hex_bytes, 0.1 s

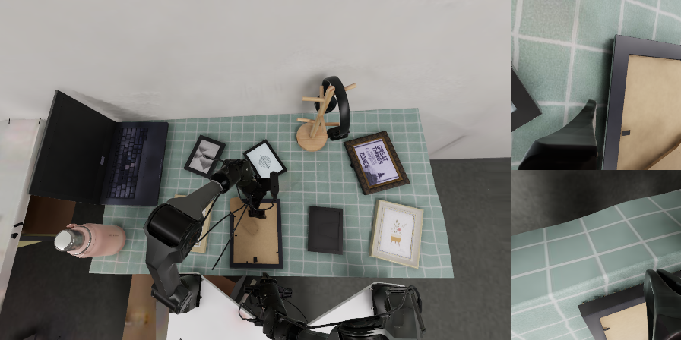R -51 869 -120, -20 90 39, -96 -27 12, 0. L -55 854 117, 26 91 -33, 2 -35 -94, 85. Camera 893, -9 96 27, 100 9 0

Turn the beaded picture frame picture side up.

7F67FA820800800800FFF7F681682080080080027A
